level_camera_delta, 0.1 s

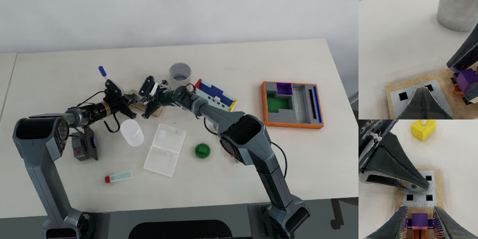R -141 814 431, -69 65 33, 43 0 90, 27. L -186 833 447, 61 50 61, 70 0 -71, 0. Camera 860, -1 92 39, 100 1 0

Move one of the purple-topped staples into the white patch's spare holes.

R500500500500500500473 L492528491492498505500
